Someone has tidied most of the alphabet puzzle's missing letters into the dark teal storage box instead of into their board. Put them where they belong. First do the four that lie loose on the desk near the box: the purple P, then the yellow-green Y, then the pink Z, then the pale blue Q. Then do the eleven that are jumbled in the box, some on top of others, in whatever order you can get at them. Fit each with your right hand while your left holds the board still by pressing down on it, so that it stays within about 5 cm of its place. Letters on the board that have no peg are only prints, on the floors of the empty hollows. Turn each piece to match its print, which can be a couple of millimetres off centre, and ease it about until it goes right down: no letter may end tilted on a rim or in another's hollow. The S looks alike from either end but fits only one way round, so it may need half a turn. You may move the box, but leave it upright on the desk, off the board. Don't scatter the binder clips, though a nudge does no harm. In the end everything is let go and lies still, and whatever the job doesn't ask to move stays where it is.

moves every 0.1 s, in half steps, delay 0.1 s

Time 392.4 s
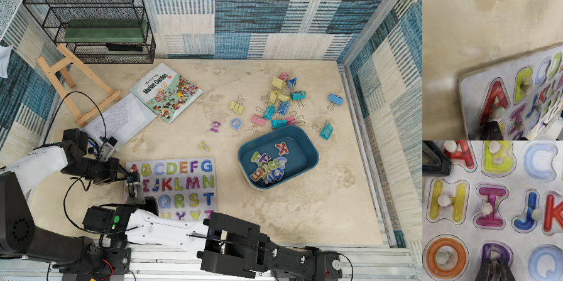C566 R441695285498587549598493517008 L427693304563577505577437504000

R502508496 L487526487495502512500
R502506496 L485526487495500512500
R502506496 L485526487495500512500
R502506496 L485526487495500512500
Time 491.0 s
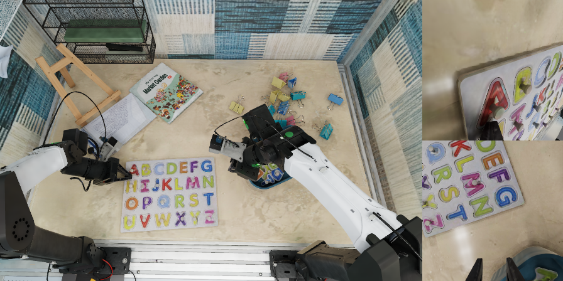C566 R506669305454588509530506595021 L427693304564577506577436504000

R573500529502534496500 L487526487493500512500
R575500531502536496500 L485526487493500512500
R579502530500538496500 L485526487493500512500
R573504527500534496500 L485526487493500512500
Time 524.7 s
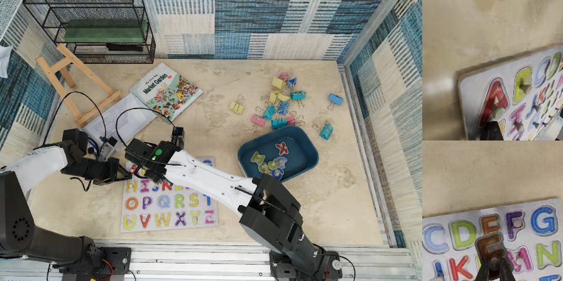C566 R469684310511594533599491490008 L427693304564577506577436504000

R489538515514520497500 L483526487493500514500
R489536513512518497500 L485526487493500514500
R489532515512516497500 L483526487493500514500
R489528515512512497500 L483526487493500514500
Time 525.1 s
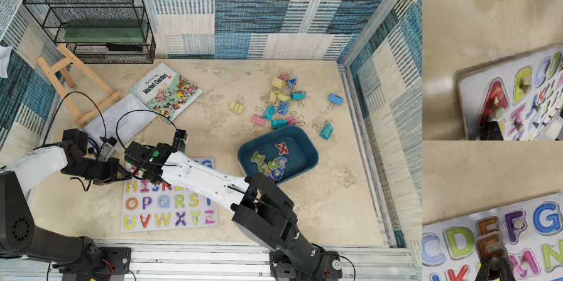C566 R469688311515593533598491481008 L427693304564577506577436504000

R489528515512508497500 L483526487493500514500
R489528513512506497500 L483526487493500514500
R489528513512504497500 L483526487493500514500
R489528513512504497500 L483526487493500514500
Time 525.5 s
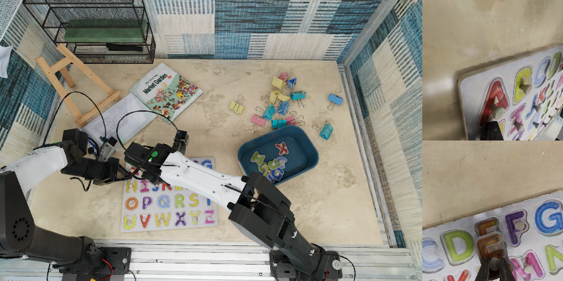C566 R470689311516593532597491478008 L427693304564577506577436504000

R489526513512504497500 L483526487493500514500
R491524512512504497500 L483526487493500514500
R491524512512502497500 L483526487493500514500
R491524512512502497500 L483526487493500514500
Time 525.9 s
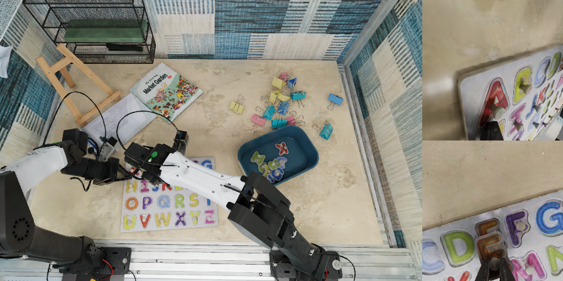C566 R469690311516593533597491478008 L427693304564577506577436504000

R492522508510502498500 L483526487493500514500
R496514506506502498500 L483526487493500514500
R498504504 L483526487493500514500
R500498504 L485526487493500514500
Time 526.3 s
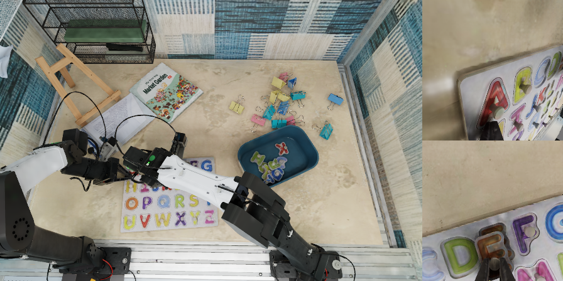C566 R468693312518591536597491477008 L427693304564577506577436504000

L485526487493500514500
L483526487493500514500
L483526487493500514500
L483526487493500514500
R502502500500498504500 L483526487493500514500
R504506500502496508500 L483526487493500514500
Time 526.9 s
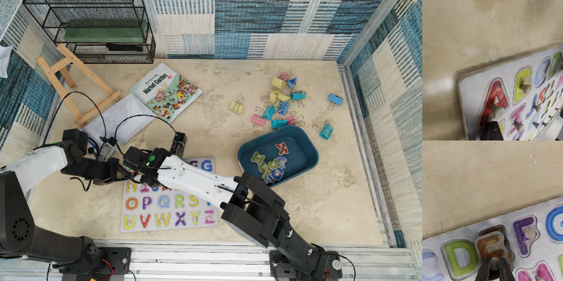C566 R468693312518591537597491476008 L427693304564577506577436504000

R506508498502496506500 L483526487493500514500
R500498500500498508500 L483526487493500514500
R498500498 L483526487493500514500
R500504498 L483526487493500514500
